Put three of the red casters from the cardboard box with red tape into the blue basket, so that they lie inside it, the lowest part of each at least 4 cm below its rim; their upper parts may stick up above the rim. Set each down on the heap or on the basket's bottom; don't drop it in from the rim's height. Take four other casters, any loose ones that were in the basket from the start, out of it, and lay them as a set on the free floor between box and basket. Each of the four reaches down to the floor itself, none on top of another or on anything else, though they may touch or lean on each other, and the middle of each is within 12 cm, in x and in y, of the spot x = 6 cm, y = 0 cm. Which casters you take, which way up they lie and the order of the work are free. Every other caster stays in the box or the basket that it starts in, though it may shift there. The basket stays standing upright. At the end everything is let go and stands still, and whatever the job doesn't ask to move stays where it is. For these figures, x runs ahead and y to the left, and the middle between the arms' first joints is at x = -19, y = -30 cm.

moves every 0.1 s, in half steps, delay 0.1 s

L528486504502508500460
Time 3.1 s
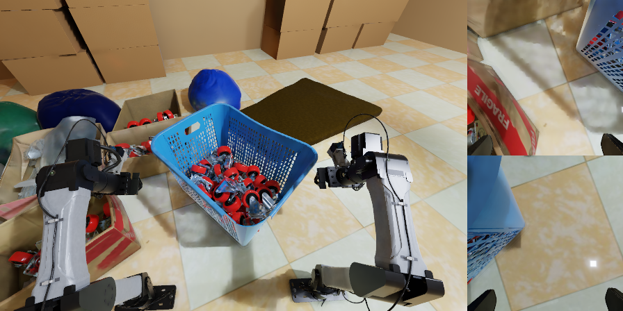C547 R587637345496588547600501506092 L410634337499587549600499504093

L554474506502518500460
L560464508506518500469
L563452514512518501486
L569448513512520501493
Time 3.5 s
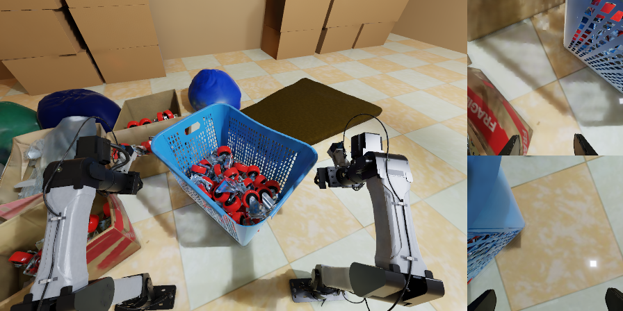C547 R587637345496588547600501506092 L418633337504588547600498495044

L575448513510522501500
L577452511510520501500
L577456511512520501500
L577458511512518501500
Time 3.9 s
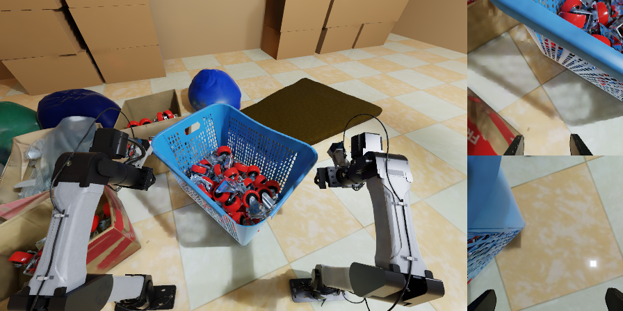C547 R587637345496588547600501506092 L432627339511587549598498481040

L577462511512518501500
L579466512510516501500
L579470512510516499500
L581474514508516499500
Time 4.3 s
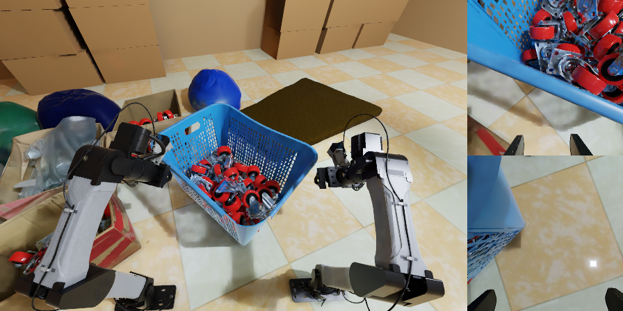C547 R587637345496588547600501506092 L446624340517585549595499468040

L581478516508516499500
L583480518508516499500
L581486518506518498500
L583488520506518498500
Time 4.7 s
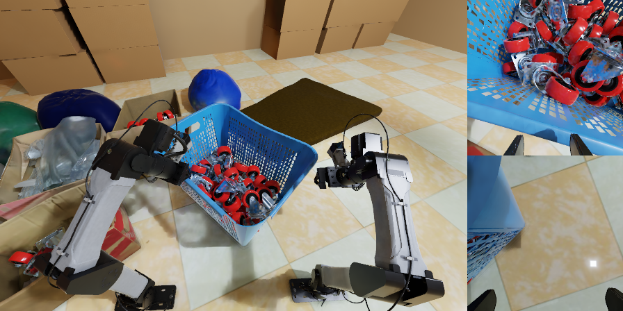C547 R587637345496588547600501506092 L461623342523585547590499457040

L579490520506516498500
L557488514508512497500
L545490513508510497500
L541486513508510495500
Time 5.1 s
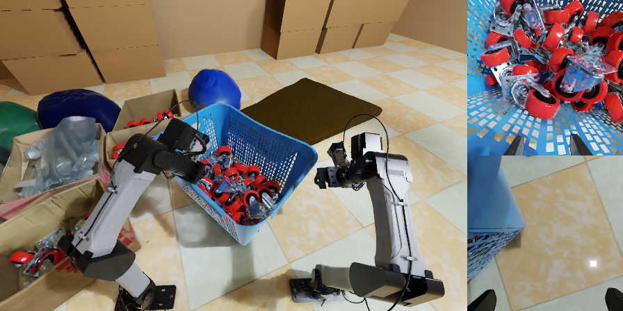C547 R587637345496588547600501506092 L472625344527586544586499449040

L543490513508510495500
L543490513506510494500
L537488509506510494500
L532486508506508494500
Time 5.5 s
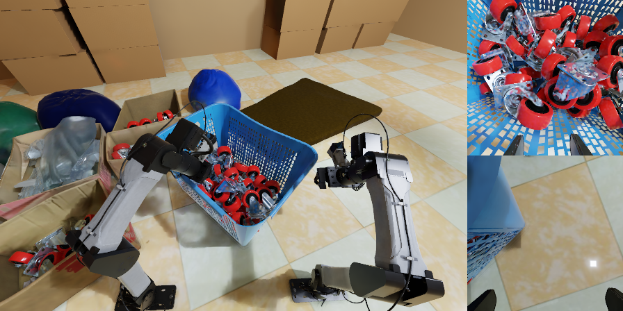C547 R587637345496588547600501506092 L477626346529586543584499446040

L530486508506508494500
L530482508508508495500
L532482508508508495500
L530482508508508495500
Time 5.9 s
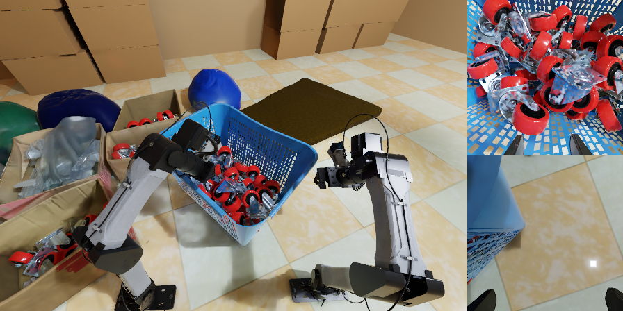C547 R587637345496588547600501506092 L480627346529586542583499444040

L524482508508508495500
L518482507508506495500
L516480505508506495500
L514480505508506495500
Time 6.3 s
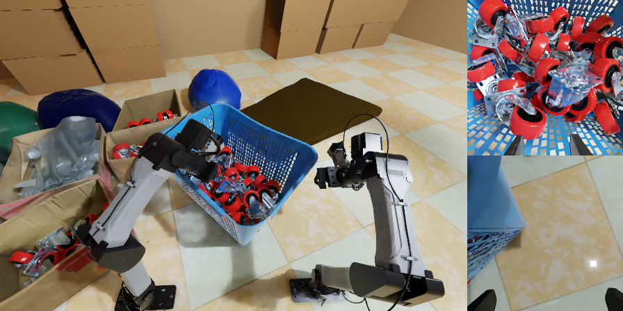C547 R587637345496588547600501506092 L482627347530586542582499443040

L514480503506506494500
L514480503506506494500
L514480505506506494500
L514482503506506494500
L512484503506506494500
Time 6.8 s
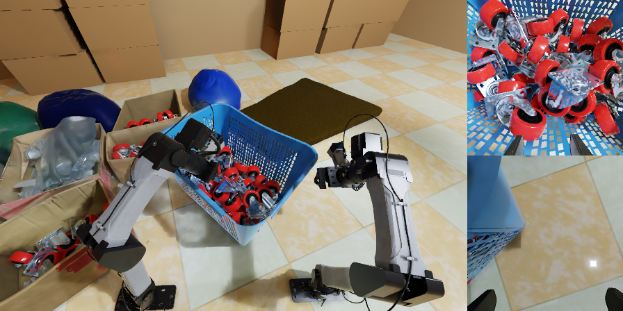C547 R587637345496588547600501506092 L482627347530585542582499443040

L512484501506506496500
L512484501506506496500
L512484501506506496500
L512484501506506496500
L512484501506506494500
L510486503506504496500
L508488501504504496500
L506490500
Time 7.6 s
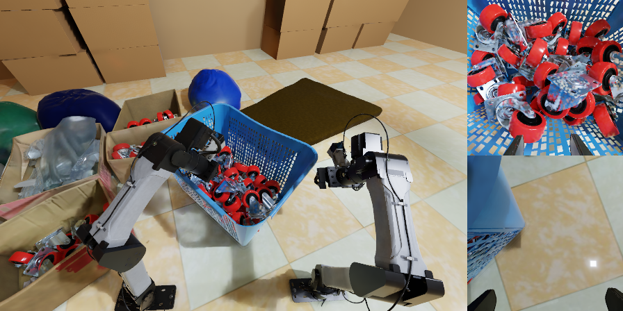C547 R587637345496588547600501506092 L483626347531585543581500442040

L506490500
L504490500
L504490500
L504490500
L504490500
L504490500
L506490500
L506490500
L506496498495490490491
L510500499487478483491
L510504497482468477495
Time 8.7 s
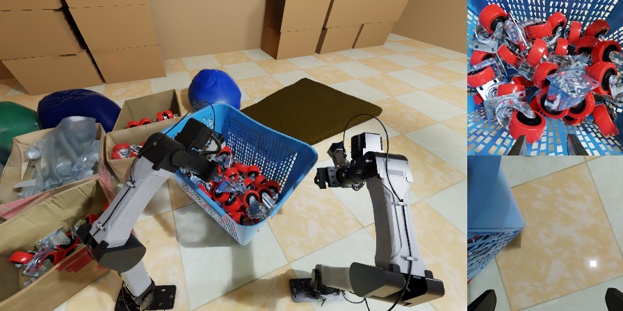C547 R587637345496588547600501506092 L483626347531585543582499443034

L512510497476462474500
L512512495474460472500
L512516497472458472500
L512520497470458474500
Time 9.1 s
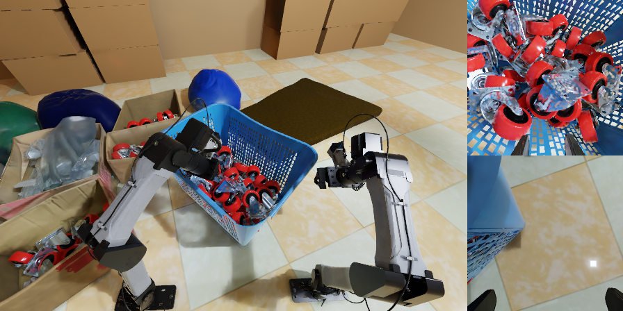C547 R587637345496588547600501506092 L484627347534585541590484459032

L512522499470456474500
L512526499468456474500
L512526499468456474500
L512524499468456476500
